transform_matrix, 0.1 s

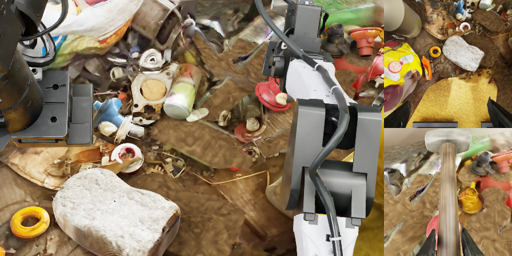R 690 -292 144, 82 -21 -53, -25 -97 -2, 30. L 276 113 348, 48 -1 -88, 0 -100 1, 92. Camera -125 -2 735, 72 -10 -69, -7 -100 6
right matrix: 0.506 -0.254 0.824 0.690 -0.151 -0.967 -0.206 -0.292 0.849 -0.020 -0.528 0.144; gripper: 0.030
left matrix: 0.876 -0.003 0.483 0.276 0.005 -1.000 -0.013 0.113 0.483 0.014 -0.876 0.348; gripper: 0.092

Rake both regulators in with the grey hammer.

right matrix: 0.513 -0.246 0.822 0.690 -0.153 -0.969 -0.195 -0.290 0.845 -0.025 -0.535 0.141; gripper: 0.000
left matrix: 0.875 -0.002 0.484 0.276 0.005 -1.000 -0.014 0.113 0.484 0.014 -0.875 0.348
